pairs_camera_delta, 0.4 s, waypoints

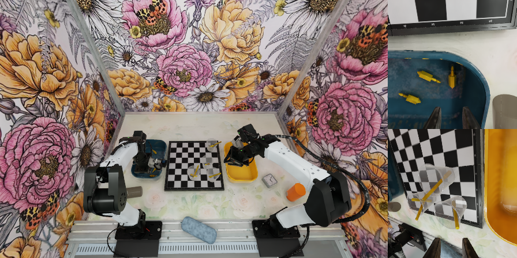R 165 161 809, -51 46 72, 84 43 33, 24. L -231 213 860, 12 63 77, -5 77 -63, 24. Camera 879, 1 -64 -77

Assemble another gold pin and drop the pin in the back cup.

R: position x=-10 y=+47 z=-1 rotation rx=-0.5 ry=-0.5 rz=+4.4 grip=+1
